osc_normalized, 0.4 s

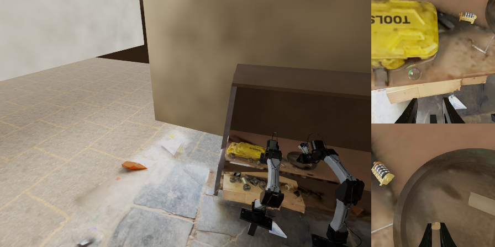R 408 10 456, 41 46 -79, 55 -81 -19, 12. L 225 237 518, 63 0 -78, 0 -100 0, 33. Camera -866 368 1417, 78 35 -53, 41 -91 0

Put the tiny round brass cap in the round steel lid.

[0.002, -0.002, 0.001, 0.004, 0.005, 0.006, 1.00, 0.000, 0.005, -0.016, -0.004, 0.015, 0.005, 0.28]
